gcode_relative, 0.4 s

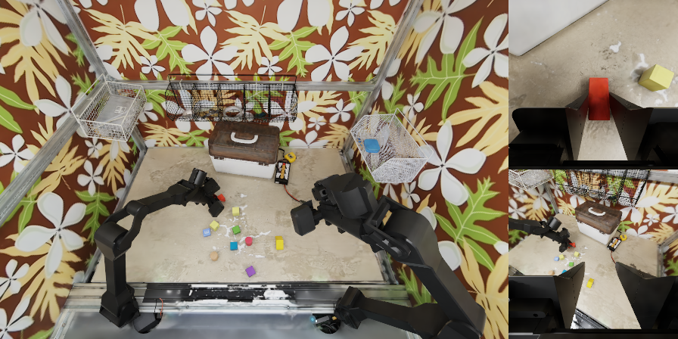R 217 -210 387, 70 34 -63, 43 -90 -1, 47. L 432 111 30, 36 -45 -82, -78 -62 -1, 28. Camera -76 -59 881, 63 0 -78, 0 -100 0

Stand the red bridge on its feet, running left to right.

T1 G91 G1 X0.0 Y0.0 Z0.0 A0.0 B0.0 C0.0 S46.7
T2 G91 G1 X0.0 Y0.5 Z24.2 A0.2 B0.1 C0.0 S20.1
